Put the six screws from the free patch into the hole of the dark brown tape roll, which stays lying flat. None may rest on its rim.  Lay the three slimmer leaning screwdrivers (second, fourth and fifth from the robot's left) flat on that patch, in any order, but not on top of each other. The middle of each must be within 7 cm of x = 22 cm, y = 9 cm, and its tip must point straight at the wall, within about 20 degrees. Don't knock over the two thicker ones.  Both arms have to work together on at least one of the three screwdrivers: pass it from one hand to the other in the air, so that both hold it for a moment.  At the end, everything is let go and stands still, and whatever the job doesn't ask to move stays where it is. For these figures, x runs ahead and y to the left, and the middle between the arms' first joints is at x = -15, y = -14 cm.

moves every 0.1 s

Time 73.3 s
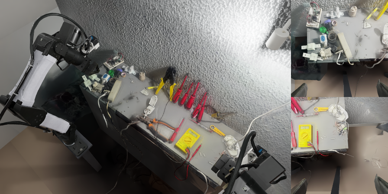C557 R575671286529589536574502433092 L440668401530587539577502436092

L508511501497498501460
L516521502495495502460
L529540505490491505460
L537553507487486506467
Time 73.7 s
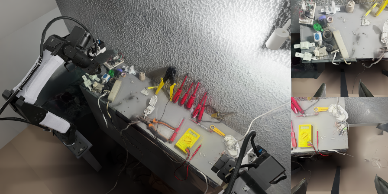C557 R575671286529589536574502433092 L447677401526591532577500437034

L541561508485482507478
L542562508485479508494
L542560508486478508500
L542560508486478507500
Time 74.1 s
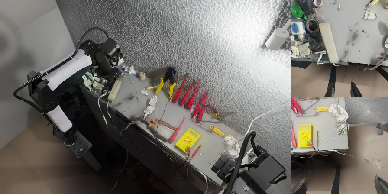C557 R575671286529589536574502433092 L461699403512598517586498449020

L540562508486479507500
L540561508487479506500
L532558507490482504500
L524556505492485502500
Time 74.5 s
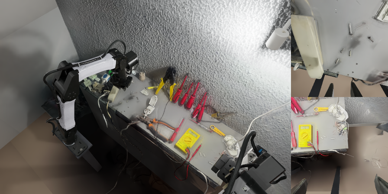C557 R575671286529589536574502433092 L471722405499600503594502465020

L514542502495489500500
L506534497495492501500
L503519496496495500500
L503509498498496499500
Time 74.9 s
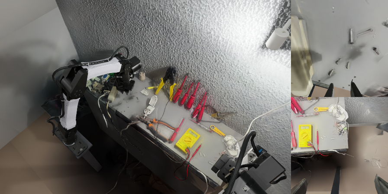C557 R575671286529589536574502433092 L473732405498600499596502472020

L504504498
L503504499
L503503499
L503503499
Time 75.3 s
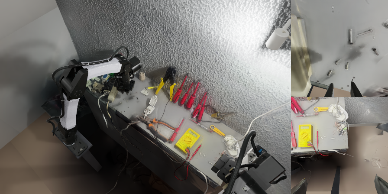C557 R575671286529589536574502433092 L473732405498600499596501474020

L502503499
L502503499
L501502499
hold
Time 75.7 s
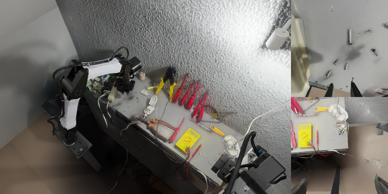C557 R575671286529589536574502433092 L473733405499600498597501475020

hold
hold
L501510496
L502520492
L501529487
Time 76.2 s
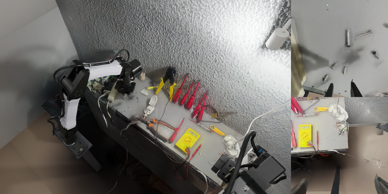C557 R575671286529589536574502433092 L474737404500600499597500474020

L501532486
L499526490
L498520494
L498514498
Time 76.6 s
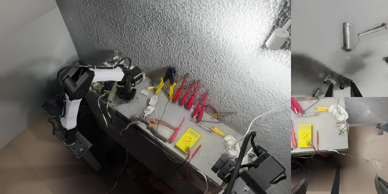C557 R575671286529589536574502433092 L474746401499600499597501474020

L499512499
L499510499
L498510498
L497510498
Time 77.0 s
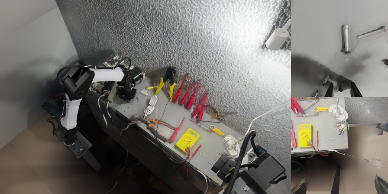C557 R575671286529589536574502433092 L475746401500600499597500474020

L497510498
L497510498
L497510498
L497510498
L497510498
L497510498
L497510498
L497510498
L497510498
L497510498
L497510498499501502480
L497509498499501502480
L495509497498501503495
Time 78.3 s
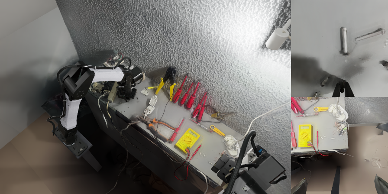C557 R575671286529589536574502433092 L475746402501600500597499474005

L496510496498500503500
L498495499498501503500
L499479502498501503500
L505451509
L514425518502502498496
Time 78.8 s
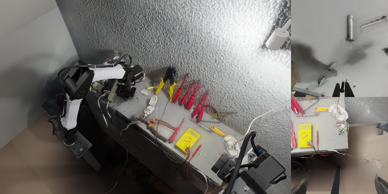C557 R575671286529589536574502433092 L474738401494600495597504474005

L502428538504503495496
L483442551504504495496
L458469562503505497496
L445487568502506498496
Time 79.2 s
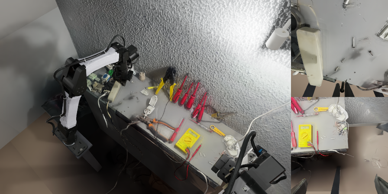C557 R575671286529589536574502433092 L469722416500600498597500475005

L444503564501508500496
L448510559501509500496
L463512544501510500496
L475511532502509500496
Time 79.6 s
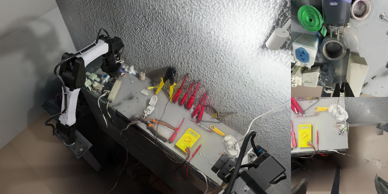C557 R575671286529589536574502433092 L453727432499600495596500472005

L489503521503507500496
L495496514503505500496
L497493511504503499496
L496492509503502499496
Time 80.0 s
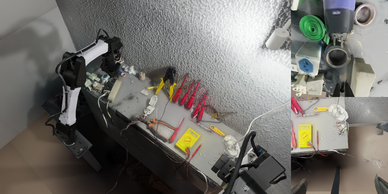C557 R575671286529589536574502433092 L452729434499600495595499468005

L495493508503502500496
L495492508503501500496
L496493507
L497494505
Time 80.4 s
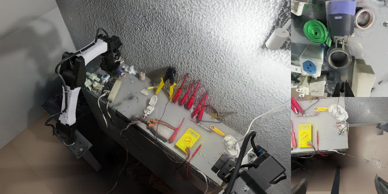C557 R575671286529589536574502433092 L452729435500600496594499467005

L498496502
L499496502
L499497501
L499498500
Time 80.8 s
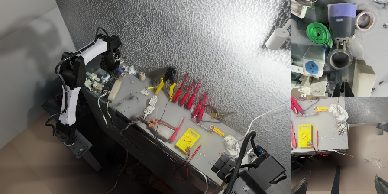C557 R575671286529589536574502433092 L451728436499600498594500467005

hold
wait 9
L499508500
L498517501
L498530503
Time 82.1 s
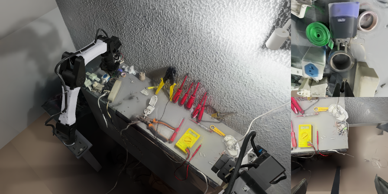C557 R575671286529589536574502433092 L451731436500600498595500467005

L497538503
L497535501
L497531500
L498523499497501501496
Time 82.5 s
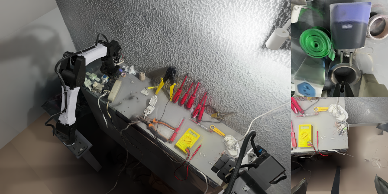C557 R575671286529589536574502433092 L450737437501600500595500468005

L499518499497501501496
L500517498497501501496
L500517499497501501496
L500516498497501501496
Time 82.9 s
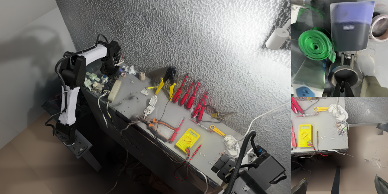C557 R575671286529589536574502433092 L450739437500600500595500468005

L500513498497501501496
L503493502498505501514
L506473507499509500506
L518446512501518499500
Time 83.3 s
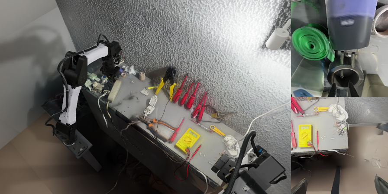C557 R575671286529589536574502433092 L449737437498600494593500463012

L530428514504526497500
L549447493505538496511
L567473469504548496511
L576495447500554499506
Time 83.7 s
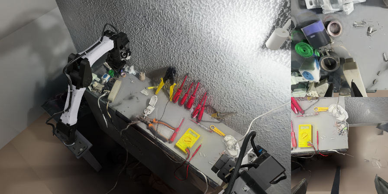C557 R575671286529589536574502433092 L464723434498600498573500432021

L575498440500555499500
L558519450500550499500
L544538463501545498500
L524537477500534499500
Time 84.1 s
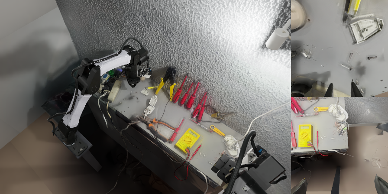C557 R575671286529589536574502433092 L483734418498600498530499405021

L511527486500524500500
L507512494500514499500
L504505495500508500500
L504500496500505500500
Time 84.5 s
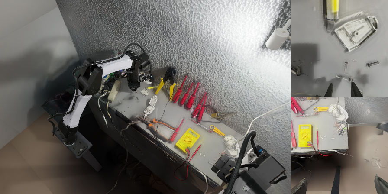C557 R575671286529589536574502433092 L484739417498600498516498401021

L504500496500503500500
L504500496
L504500496
L504500496
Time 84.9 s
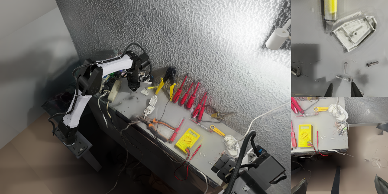C557 R575671286529589536574502433092 L484739417498600498515498401021

L503500497
L502500498
hold
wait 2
L500508498
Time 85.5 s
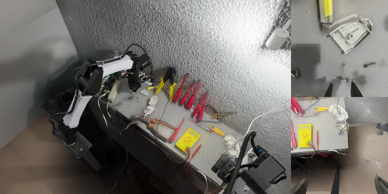C557 R575671286529589536574502433092 L485739416498600498514499401021

L500516497
L499520496
L499519497
L499516498
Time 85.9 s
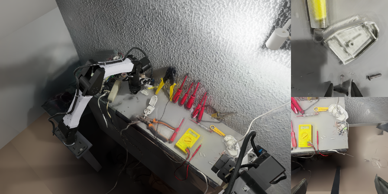C557 R575671286529589536574502433092 L485745416498600499513499401021

L498513499
L498508499
L498507499
L498507499
L498507499
L498507499
L498507499
L498507499
L498507499
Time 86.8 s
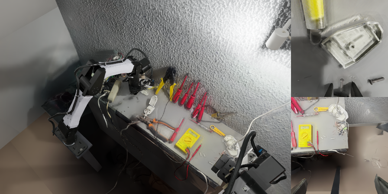C557 R575671286529589536574502433092 L485746416498600499513499401021

L498507499499499500479
L498507499499499500479
L497507498499499501494
L496507497
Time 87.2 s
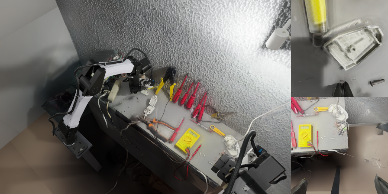C557 R575671286529589536574502433092 L486746416499600499513499401003

L497492500498495502500
L499477502498491502500
L504449510500483500497
L511426519503476497497
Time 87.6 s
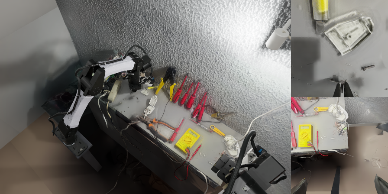C557 R575671286529589536574502433092 L485737415495600495520496402003

L491430530505463496497
L467448536505452496497
L437475539501444499497
L423481541502440498497
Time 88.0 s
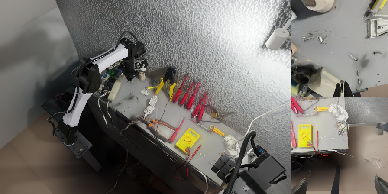C557 R575671286529589536574502433092 L475726425496600495560498420003

L423488535503444498497
L430494532505448498497
L450500523504461498497
L465503515503472499497
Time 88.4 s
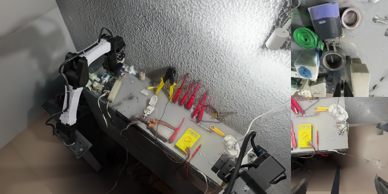C557 R575671286529589536574502433092 L453730436497600495590500457003

L482496508503484498497
L492489504503491498497
L496485504503494498497
L496484504504495498497
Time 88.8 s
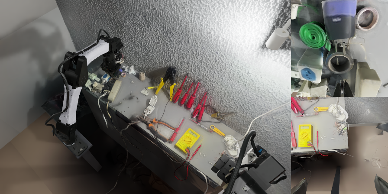C557 R575671286529589536574502433092 L451732436497600494593500463003

L496484504504495498497
L496484504504496498497
L496486504503497498497
L497491503502498499497
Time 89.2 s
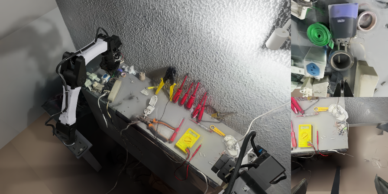C557 R575671286529589536574502433092 L451728437499600497594500466003

L498496502
hold
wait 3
L501498501
L501498501
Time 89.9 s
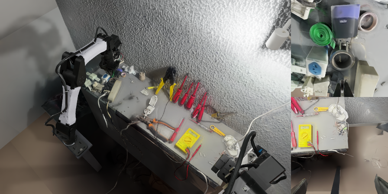C557 R575671286529589536574502433092 L450728437499600497594500467003

L501499501
hold
hold
L501514499
L501528499
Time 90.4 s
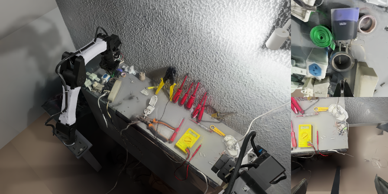C557 R575671286529589536574502433092 L451729438500600499594500467003

L500537496
L498539491497500501497
L499534492497500501497
L498531491496500501497
